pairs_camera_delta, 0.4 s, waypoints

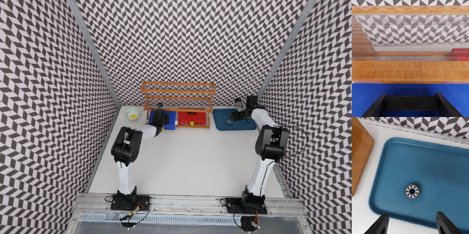R 422 -4 1025, -13 12 98, 97 -18 15, 64. L -99 -10 1042, 4 -35 94, 100 2 -4, 64. Camera 908, -1 -64 -77

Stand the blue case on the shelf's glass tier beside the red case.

R: position x=+0 y=+0 z=+0 rotation rx=+0.2 ry=+0.1 rz=-0.2 grip=+1 | L: position x=+0 y=+0 z=+0 rotation rx=-1.0 ry=+0.1 rz=+0.2 grip=-9
